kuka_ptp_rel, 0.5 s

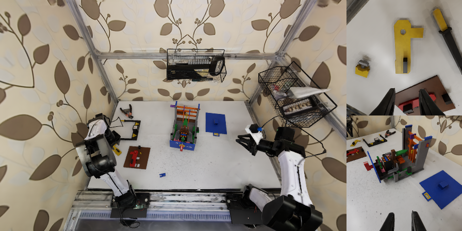R joints -26 60 53 -59 -62 -63, 245 -262 241, 57 70 -43, 78 -63 0, 20. L joints 25 101 73 -63 1 -26, 283 440 82, 0 -2 -100, 79 -61 1, 33. Camera -127 70 889, 63 1 -78, 1 -100 -1

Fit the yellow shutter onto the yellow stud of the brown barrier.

R: GRIP(21.1)
L: PTP_REL {A1 -0.01, A2 -0.07, A3 0.11, A4 -0.15, A5 0.00, A6 -0.02}
L: GRIP(32.7)
